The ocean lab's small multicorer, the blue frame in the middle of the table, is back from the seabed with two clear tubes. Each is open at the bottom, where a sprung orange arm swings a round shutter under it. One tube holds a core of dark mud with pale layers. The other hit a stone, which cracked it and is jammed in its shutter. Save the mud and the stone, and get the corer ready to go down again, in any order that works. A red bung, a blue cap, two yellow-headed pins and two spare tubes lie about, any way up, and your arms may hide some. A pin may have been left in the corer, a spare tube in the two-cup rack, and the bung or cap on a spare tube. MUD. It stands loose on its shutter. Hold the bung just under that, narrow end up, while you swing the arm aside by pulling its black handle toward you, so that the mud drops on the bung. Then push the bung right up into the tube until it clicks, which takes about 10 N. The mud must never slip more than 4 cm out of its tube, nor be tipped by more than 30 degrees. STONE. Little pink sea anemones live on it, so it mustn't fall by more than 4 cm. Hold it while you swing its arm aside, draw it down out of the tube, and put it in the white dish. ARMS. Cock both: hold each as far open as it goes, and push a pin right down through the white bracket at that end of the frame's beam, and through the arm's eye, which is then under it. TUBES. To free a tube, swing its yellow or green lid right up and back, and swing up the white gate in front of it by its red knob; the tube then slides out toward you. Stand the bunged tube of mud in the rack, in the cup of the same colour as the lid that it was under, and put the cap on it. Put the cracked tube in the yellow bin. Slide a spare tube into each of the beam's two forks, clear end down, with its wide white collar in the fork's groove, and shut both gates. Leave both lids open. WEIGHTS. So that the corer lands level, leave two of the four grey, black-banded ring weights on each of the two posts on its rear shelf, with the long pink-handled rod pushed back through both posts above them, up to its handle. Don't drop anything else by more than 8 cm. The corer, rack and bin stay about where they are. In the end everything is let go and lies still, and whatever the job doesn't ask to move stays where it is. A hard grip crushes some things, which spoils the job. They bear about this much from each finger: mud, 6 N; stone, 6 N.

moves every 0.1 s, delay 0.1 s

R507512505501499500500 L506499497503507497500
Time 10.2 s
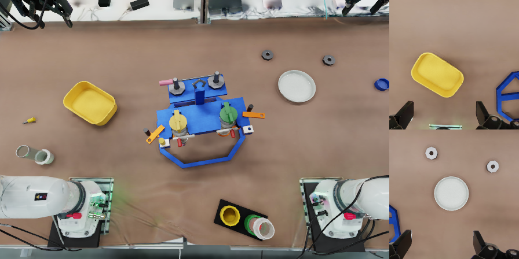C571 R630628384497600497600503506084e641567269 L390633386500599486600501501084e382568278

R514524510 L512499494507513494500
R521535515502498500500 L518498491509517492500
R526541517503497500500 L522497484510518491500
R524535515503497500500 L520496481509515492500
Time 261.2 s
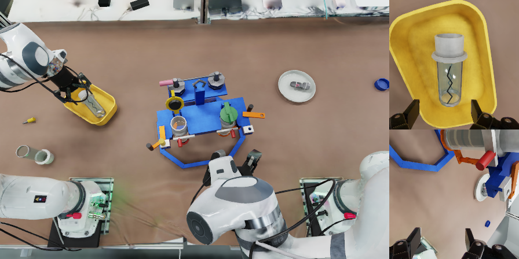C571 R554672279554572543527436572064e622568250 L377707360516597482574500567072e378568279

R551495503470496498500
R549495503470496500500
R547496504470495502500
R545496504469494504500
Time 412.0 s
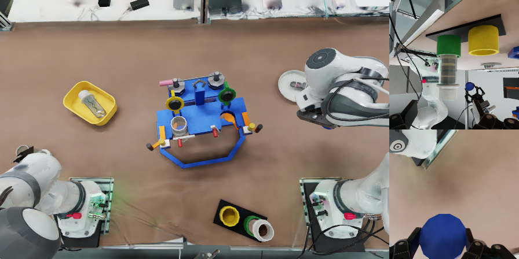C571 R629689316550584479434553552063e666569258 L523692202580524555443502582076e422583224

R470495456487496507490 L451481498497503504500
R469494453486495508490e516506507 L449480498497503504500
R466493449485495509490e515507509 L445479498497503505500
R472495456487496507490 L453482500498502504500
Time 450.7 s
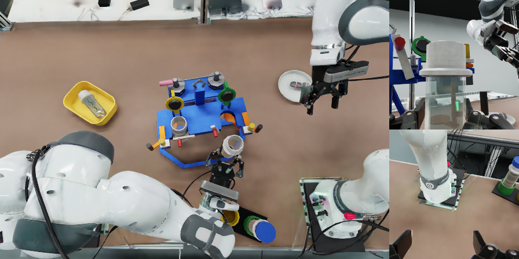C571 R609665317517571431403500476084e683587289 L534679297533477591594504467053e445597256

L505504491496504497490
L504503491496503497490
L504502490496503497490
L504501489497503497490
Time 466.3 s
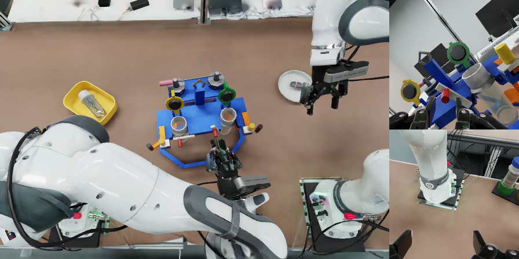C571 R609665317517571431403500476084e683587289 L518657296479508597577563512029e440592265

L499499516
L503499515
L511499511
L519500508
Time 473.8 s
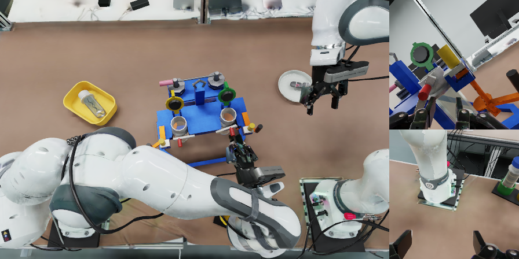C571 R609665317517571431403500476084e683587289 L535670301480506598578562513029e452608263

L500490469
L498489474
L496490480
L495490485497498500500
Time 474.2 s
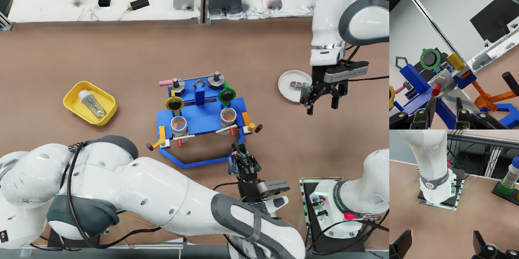C571 R609665317517571431403500476084e683587289 L536666292481504598578561512029e452608259

L494490488497498500500
L493490489497498500500
L493493494497499500500
L492495500496499500500
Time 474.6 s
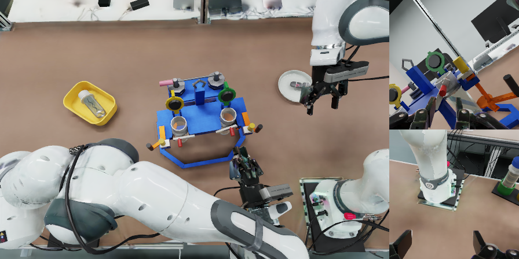C571 R609665317517571431403500476084e683587289 L536663289481504598578561513029e452608258

L491497505496499500500
L491498509497499500500
L491498509497499500500
L490499511497499500500
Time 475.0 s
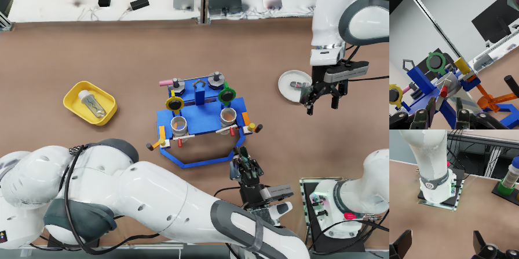C571 R609665317517571431403500476084e683587289 L536663290480504598578561513029e452608258

L490499511497500500500
L490499512497500500500
L490499511497500500500
L491499509497501500500
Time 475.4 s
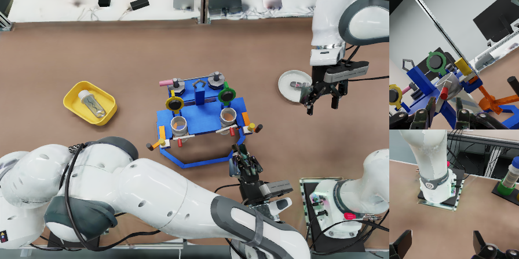C571 R609665317517571431403500476084e683587289 L536663292479504598578561515029e452608259

L492499506497501500500
L492499504497502500500
L492499503497502500500
L493499503497502500500
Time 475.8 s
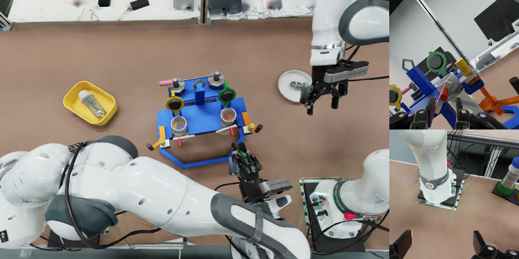C571 R609665317517571431403500476084e683587289 L535662293478504598578561515029e451607260

L493499503497502500500
L493499503497502500500
L493499503497502500500
L493499503497502500500
L492500503496502500500
L492502501497501501500
L494503500
L496506498
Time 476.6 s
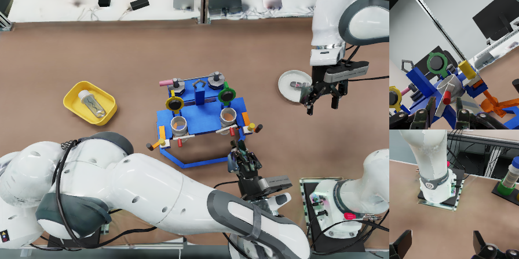C571 R609665317517571431403500476084e683587289 L534660295479506598578561513029e450605261

L497508497
L497509497
L497508497
L498508497
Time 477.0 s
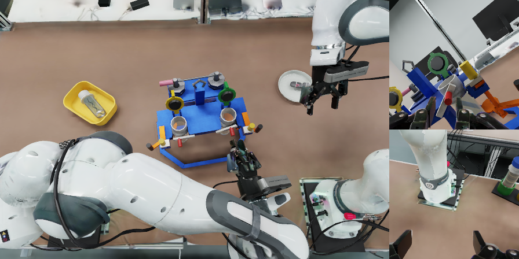C571 R609665317517571431403500476084e683587289 L534661294479506598578562513029e450604261

L498507497
L498507497
L498507497
L498507497
L498507497
L498506498
L499505499
L499504499
L499503500
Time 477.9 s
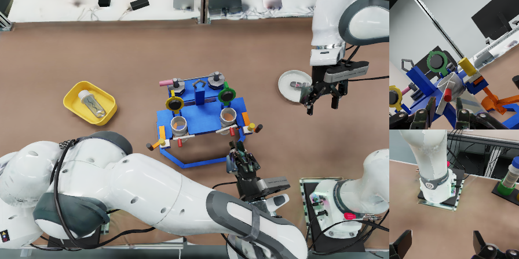C571 R609665317517571431403500476084e683587289 L534662294480506598577562512029e450604261

L500503500
L500502500
L499503505
L497503509
L496503514
L496502516
L496501517
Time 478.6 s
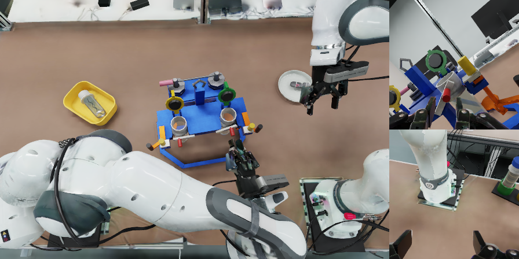C571 R609665317517571431403500476084e683587289 L533663297479507598577563512029e449604262

L496500516
L497499515
L497500514
L502503510
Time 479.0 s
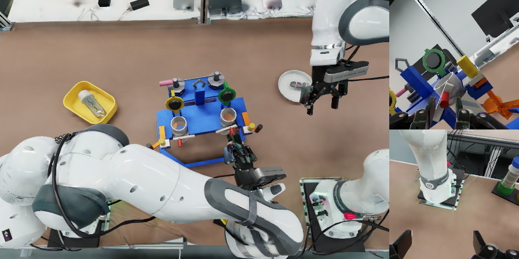C571 R609665317517571431403500476084e683587289 L532663302478508597576563512029e448603265

L507507507
L509511504502501498500
L510514502502501498500
L510515502502501498500
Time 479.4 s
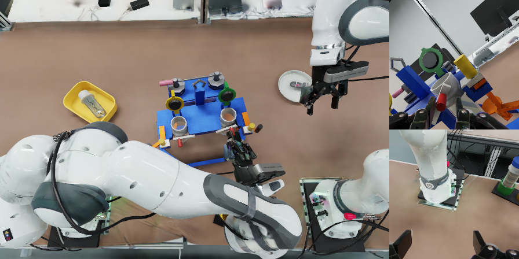C571 R609665317517571431403500476084e683587289 L532665303479509597576564511029e448603266

L510516502503501498500
L510515502503501498500
L510514502503501498500
L511513501503501498500
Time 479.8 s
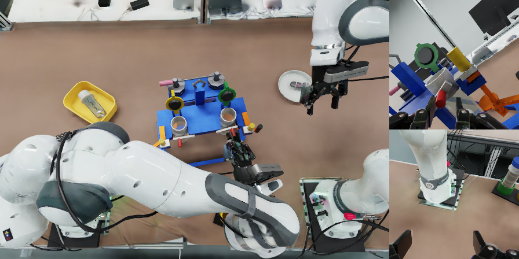C571 R609665317517571431403500476084e683587289 L532669303479509597576564510029e449604266

L511511501503501498500
L511508501504500498500
L511505501504500498500
L512504501504500498500
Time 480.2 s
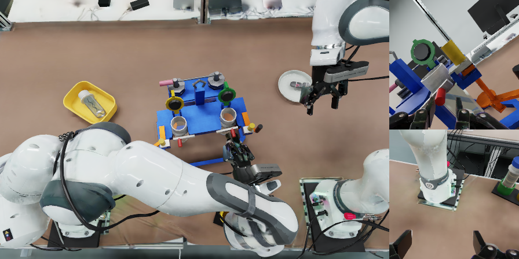C571 R609665317517571431403500476084e683587289 L532671303479510597576564510029e449605266

L512502500504501497500
L512501500504501497500
L512501500504501497500
L512501500504501498500
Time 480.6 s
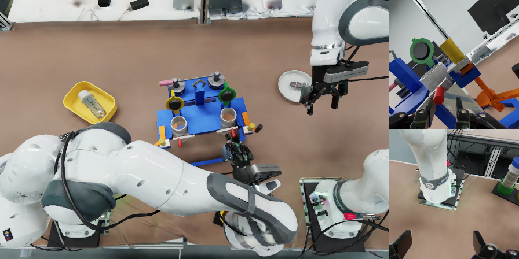C571 R609665317517571431403500476084e683587289 L532671303479510597576564510029e450605266

L512501500504501498500
L512501500504501498500
L512501500504501498500
L512501500504501498500
L511500500504500498500
L511500500503500499500
L511499500
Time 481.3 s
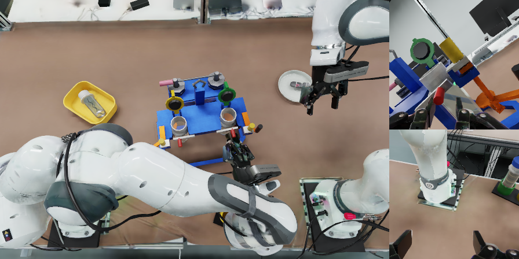C571 R609665317517571431403500476084e683587289 L533672304479507597577563512029e450607266

L511498499
L511497499
L511497499
L511497499
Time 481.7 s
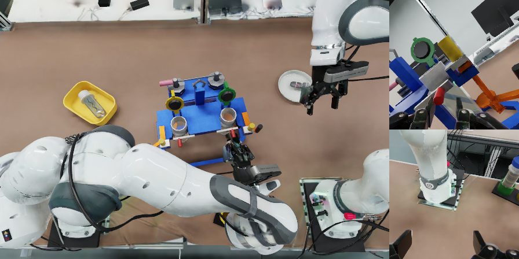C571 R609665317517571431403500476084e683587289 L533672304478507597577563513029e451608265

L511497499
L511497499
L511497499
L511497499
L511497499
L511497499
L511497499
L511497499
L511500499
L511503499
L511503499
L511502499
L511501499
L511500499
L511500499
L511500499
L511500499
L511500499
L511500499
L511500499
L511500499
L511500499
L511500499
L508493495
L505485490
L507483478
L510482465
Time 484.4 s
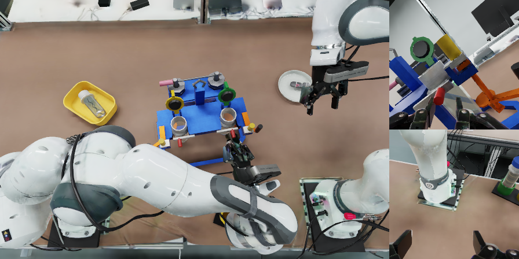C571 R609665317517571431403500476084e683587289 L533673303477506597577562514029e452608264

L512477455
L512474451
L505479464
L501481474499499502540
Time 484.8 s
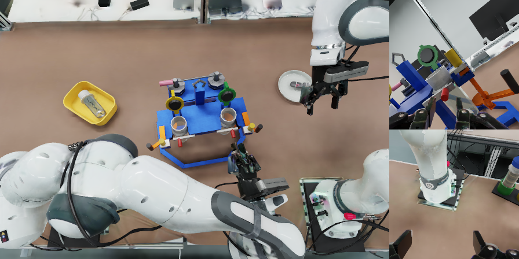C571 R609665317517571431403500476084e683587289 L537667290482506598579560511029e452608259

L499482481499498502540
L498482484499497503540
L498481482499497503540
L499482481499497503529
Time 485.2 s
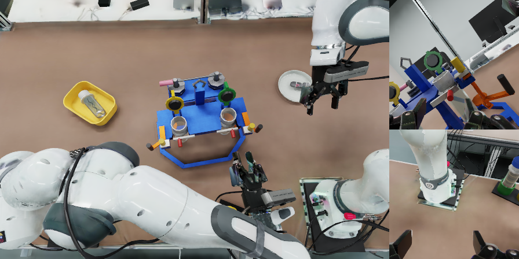C571 R609665317517571431403500476084e683587289 L538662285482506598580560511067e452608255

L499483481499498503517
L497488486499498503505
L496493492499497503500
L495496497499497503500
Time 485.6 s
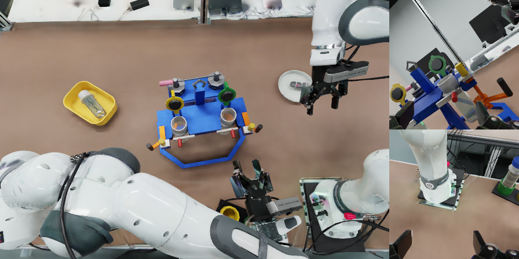C571 R609665317517571431403500476084e683587289 L539658280482507598580560510084e452608253

L495498500499497503500
L494499500499497503500
L494499500499498503500
L494498499499498503500
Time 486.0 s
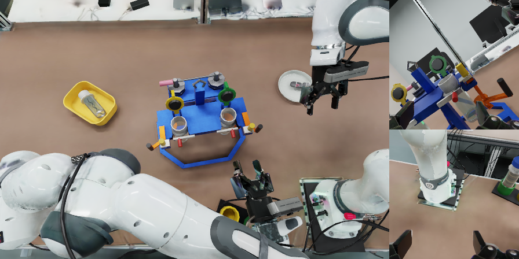C571 R609665317517571431403500476084e683587289 L539658280482507598580559511084e452608252

L494498499499498503500
L494498499499498503500
L494498499499498503500
L494498499499498503500
L495499500499498503500
L497500500
L498501502
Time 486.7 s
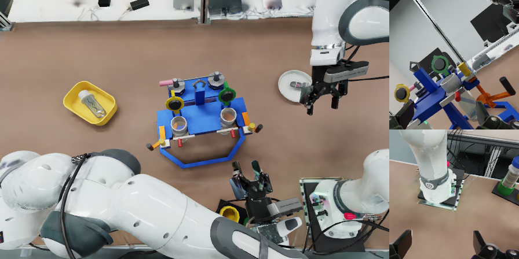C571 R609665317517571431403500476084e683587289 L538658280481506598578561512084e453609252

L499501502
L499501502
L499501502
L499501502
L499501502
L499501502
hold
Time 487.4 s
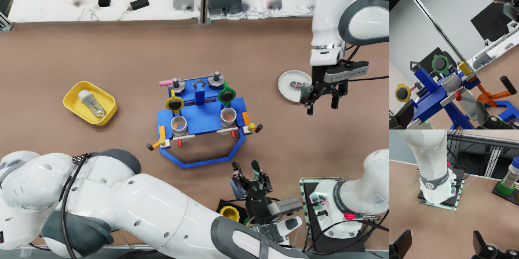C571 R609665317517571431403500476084e683587289 L538658280480507598578562512084e453609252

hold
hold
hold
hold
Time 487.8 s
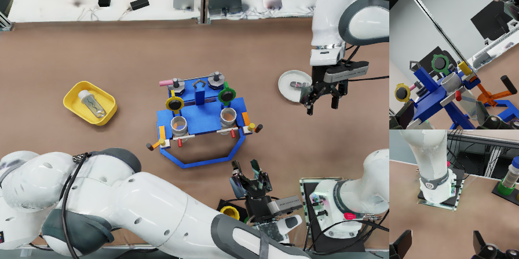C571 R609665317517571431403500476084e683587289 L538658281480507598578562512084e453609253

hold
hold
hold
hold
